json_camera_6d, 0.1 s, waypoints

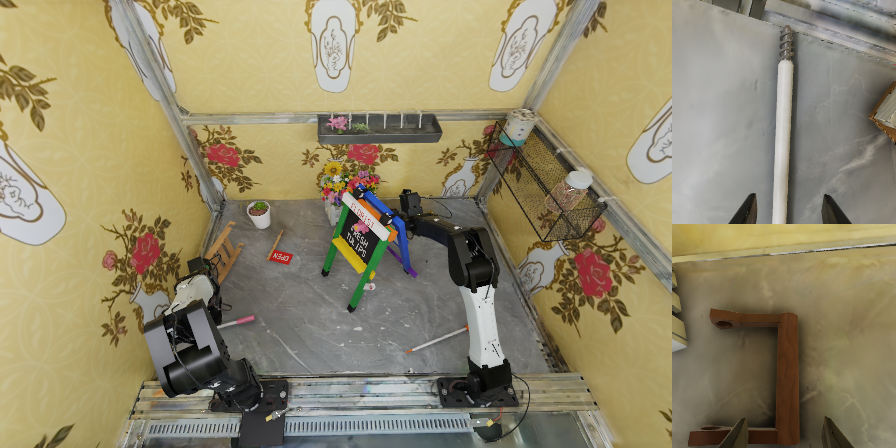R 254 -19 1121, -3 -7 100, 100 7 4, 43. L -387 296 850, -30 66 69, -30 -75 59, 39. Camera 889, -1 -65 -76
{"right": {"position": [0.254, -0.019, 1.121], "rotation": [0.071, -0.995, -0.067, 0.997, 0.069, 0.036], "gripper": 0.043}, "left": {"position": [-0.387, 0.296, 0.850], "rotation": [-0.907, 0.032, -0.420, -0.299, -0.751, 0.588], "gripper": 0.039}}

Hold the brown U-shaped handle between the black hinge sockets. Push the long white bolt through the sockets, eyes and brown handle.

{"right": {"position": [0.255, -0.020, 1.121], "rotation": [0.082, -0.994, -0.074, 0.996, 0.080, 0.029], "gripper": 0.043}, "left": {"position": [-0.385, 0.297, 0.845], "rotation": [-0.925, 0.014, -0.381, -0.271, -0.728, 0.630], "gripper": 0.039}}
